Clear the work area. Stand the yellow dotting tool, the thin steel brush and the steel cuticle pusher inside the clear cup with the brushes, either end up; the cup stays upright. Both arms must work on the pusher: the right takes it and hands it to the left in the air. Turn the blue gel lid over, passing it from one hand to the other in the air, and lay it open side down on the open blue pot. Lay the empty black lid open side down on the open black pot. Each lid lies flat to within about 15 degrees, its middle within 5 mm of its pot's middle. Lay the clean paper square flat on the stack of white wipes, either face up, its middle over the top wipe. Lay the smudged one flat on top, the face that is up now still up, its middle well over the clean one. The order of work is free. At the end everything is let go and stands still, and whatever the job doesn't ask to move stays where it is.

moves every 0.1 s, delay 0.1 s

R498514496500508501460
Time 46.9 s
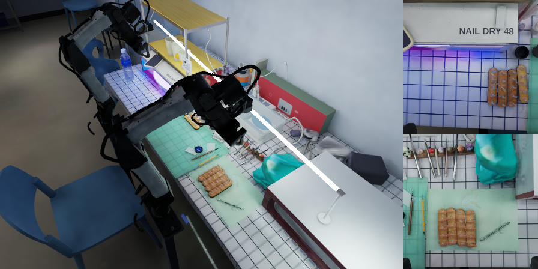C544 R526650402540587528556501417094 L428651549538588528558501418094

R496529491500515503460
R494539487500522503460
R496536486500526501469
R501518491500520497479
R504518490500522496494
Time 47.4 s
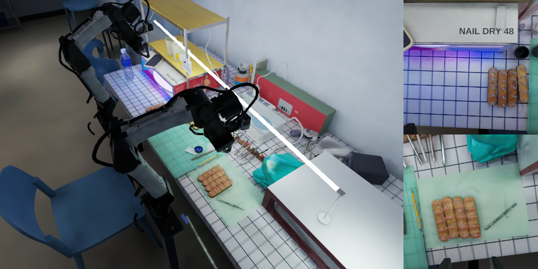C544 R522665399536591520540504409028 L428651549538588528558501418094

R504523489500524496500
R499534486499527498500
R499536484499529499500
R503520488500522497500
R503520488500522496500
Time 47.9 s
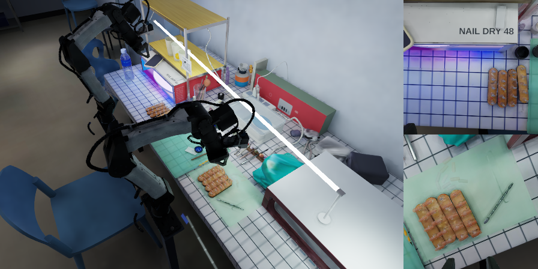C544 R520679395535593508515503401025 L428651549538588528558501418094

R502523488500523496500
R500521489499519497500
R500524489499521498500
R502526488499522497500
R501523489498519498500
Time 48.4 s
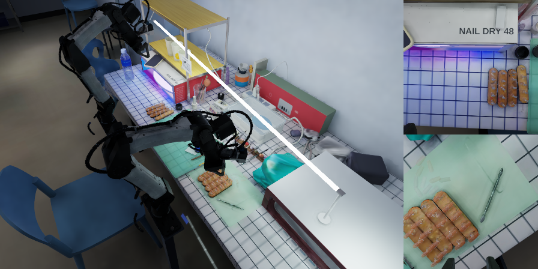C544 R519689392534594499492502400025 L428651549538588528558501418094

R500527488498520498500
R502528489498520498500
R500532489498519499500
R501529491497515499500
R503523493498511498500
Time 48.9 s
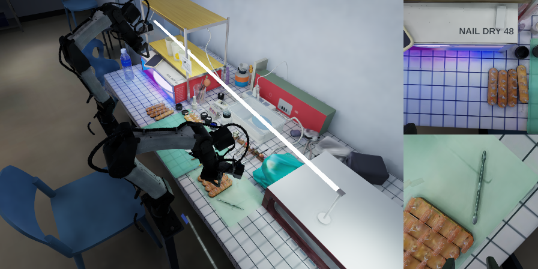C544 R517701389531595492471501404025 L428651549538588528558501418094

R504519494498508497500
R503516495497506498500
R503514495497505498500
R502512495497505498500
R501512494497504499500
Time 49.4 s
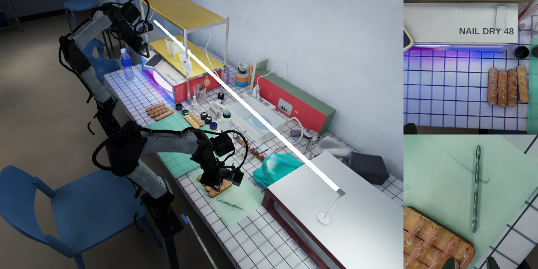C544 R518708388530595490464502407025 L428651549538588528558501418094

R500511494496504499500
R500511494496503499500
R500510493496503499500
R500507494496503499500
R500505494496502500500
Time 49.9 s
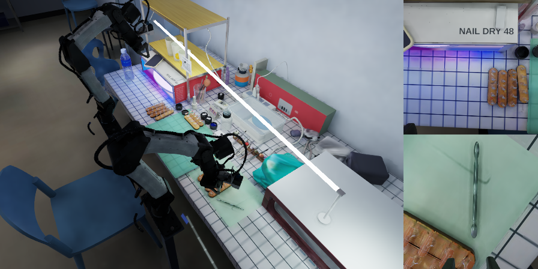C544 R518712388531595490462502408025 L428651549538588528558501418094

R499503494496502500500
R499503494496502500500
R498503494496502500500
R498503494496502500500
R498502495497502500500
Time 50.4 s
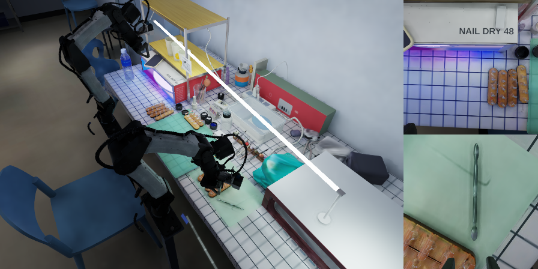C544 R518712388531594489461502408025 L428651549538588528558501418094

R498501496
R499501498
hold
hold
hold
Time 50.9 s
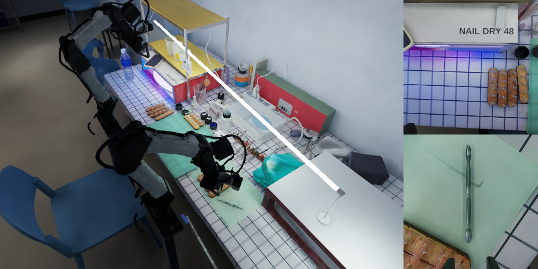C544 R518713387531594486460500409025 L428651549538588528558501418094

hold
R504511499
R508520497500499500500
R511525496
R513521497
R516514499502498497500
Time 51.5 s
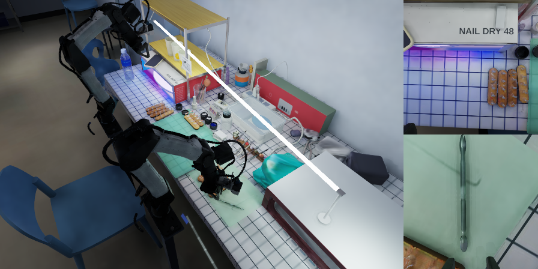C544 R518720386528595484459497409025 L428651549538588528558501418094

R515511501502497497500
R513509501502497497500
R509506501502498498500
R508505500502498499500
R507506500
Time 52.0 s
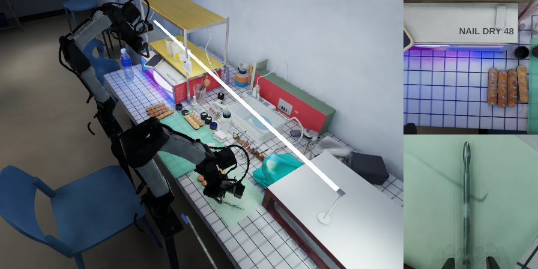C544 R521724385530594484460498408025 L428651549538588528558501418094

R506508499
R506509500
R505506500
R504503501
R502501501
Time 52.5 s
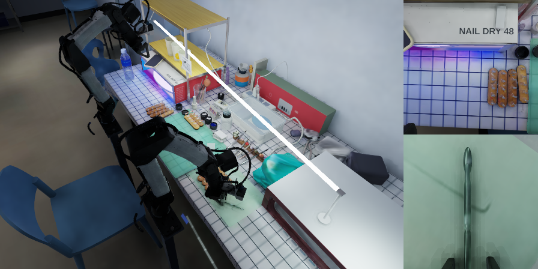C544 R523727385531594484460498408025 L428651549538588528558501418094

R502501501
R501502501
R501501501
R501501501
R500501502
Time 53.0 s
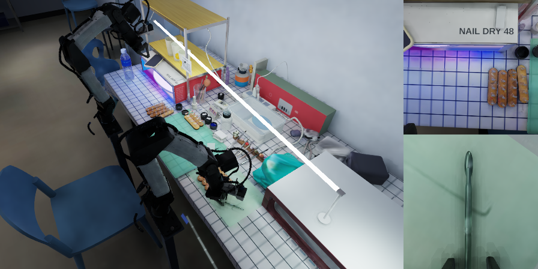C544 R523727384531594485461498408025 L428651549538588528558501418094

R500501502
R500501502
R499501502
R499501502502500500475
R499501502502500500475
